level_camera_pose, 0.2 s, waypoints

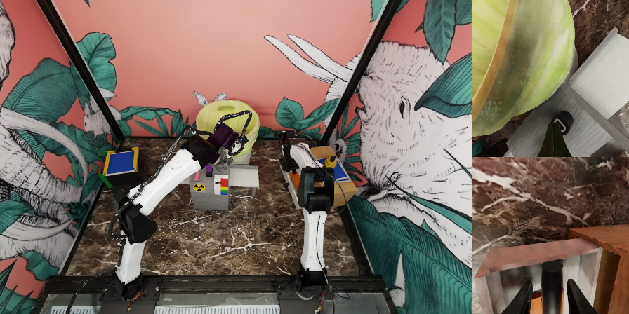R 303 849 631, 30 93 23, 92 -34 17, 36. L -33 643 525, 13 79 60, 57 43 -70, 0. Camera 904, 2 77 63, 100 -3 0
R576712408530593523592466517036 L492661381513579560557543430000

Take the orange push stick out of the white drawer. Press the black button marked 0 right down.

R576712408530593523592466517031
